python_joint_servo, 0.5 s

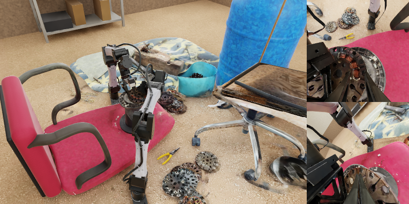R joints 60 112 116 -46 -52 7, 127 71 335, -47 79 -40, 77 14 -62, 0. L joints -80 96 115 -74 0 3, 75 28 333, 12 -58 -81, -99 -14 -4, 30. Camera -88 -1002 1112, 21 75 -63, 96 -27 0
right.servo_j([1.050, 1.956, 2.030, -0.809, -0.911, 0.126])
right.gripper.move(0.000)
left.servo_j([-1.390, 1.675, 2.014, -1.288, 0.000, 0.059])
left.gripper.move(0.030)

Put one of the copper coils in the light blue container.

right.servo_j([1.053, 1.967, 1.991, -0.839, -0.886, 0.112])
left.servo_j([-1.388, 1.634, 1.910, -1.224, 0.000, 0.061])
